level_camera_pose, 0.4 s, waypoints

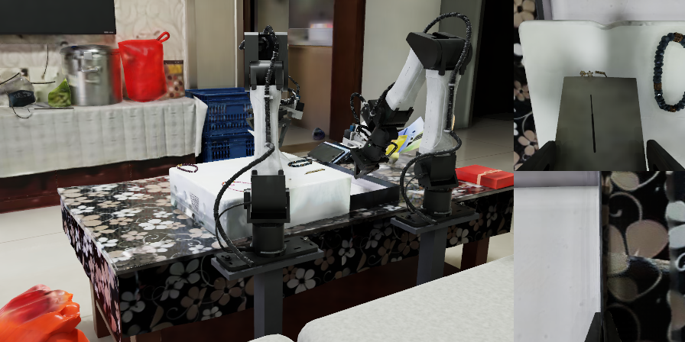R 298 414 1473, -30 83 46, 85 1 53, 3. L 37 289 1374, 12 99 9, 54 1 -84, 72. Camera 447, 0 26 96, 100 0 0
R574604618470583546585501553003 L509572593512599509554501416072

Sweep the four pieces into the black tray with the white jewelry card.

R574604619471583548586500551000 L525576605524595522572498430055
